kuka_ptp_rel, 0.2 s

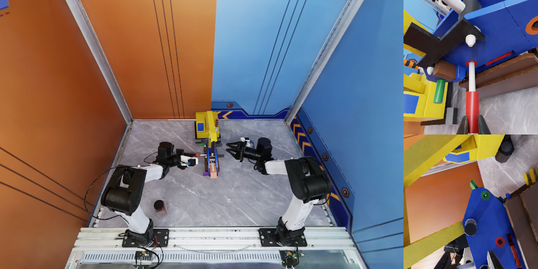R joints 11 105 45 48 -53 94, 396 -89 151, 42 90 -13, -26 -2 -96, 36. L joints -14 97 41 26 43 73, 368 98 111, 46 -81 -37, -68 -5 -73, 12. Camera -128 55 874, 65 0 -76, 0 -100 0

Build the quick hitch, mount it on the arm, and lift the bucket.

R: GRIP(36.2)
L: PTP_REL {A1 -0.42, A2 -0.49, A3 0.52, A4 -1.40, A5 0.41, A6 0.23}
L: GRIP(8.4)
